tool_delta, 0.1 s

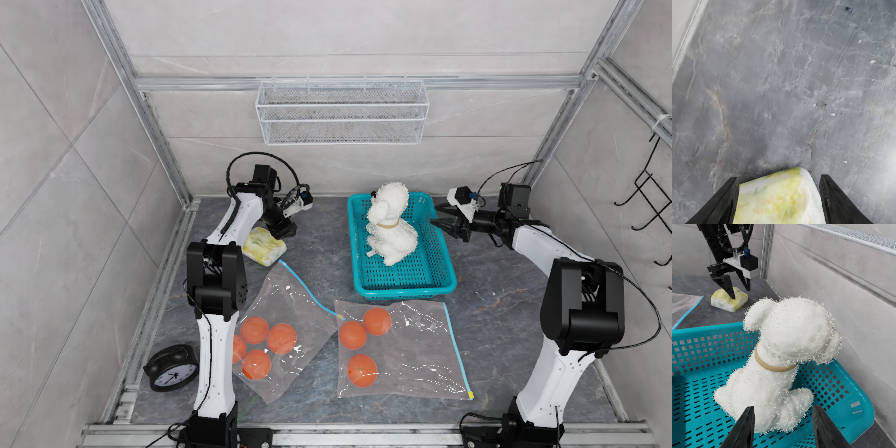R 264 692 609, -85 29 44, 39 -20 90, 43. L -146 803 665, 27 90 35, 48 19 -85, 61. Camera 889, 0 77 64, 100 0 0

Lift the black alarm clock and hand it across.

R500500500500500500501 L475515438497488496516
